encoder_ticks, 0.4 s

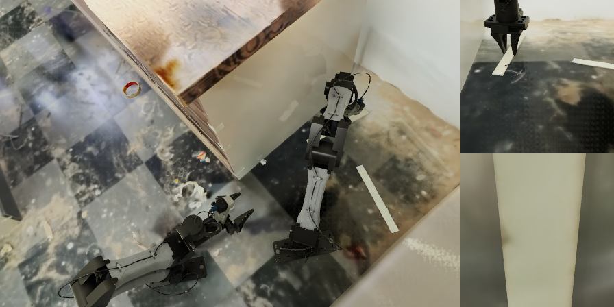R joints -29 136 112 -66 -1 44, 401 -438 13, 0 1 -100, -96 -29 0, 25. L joints -64 53 8 37 0 0, 138 -65 161, 43 -89 -15, -90 -44 1, 67. Camera -169 -163 1107, 46 10 -88, -16 -97 -20
1717,3598,3323,1294,2041,2552,25,1317,2656,2137,2472,2046,2044,67

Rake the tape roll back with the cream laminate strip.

1721,3574,3365,1224,2041,2666,0,1317,2656,2137,2472,2046,2044,66
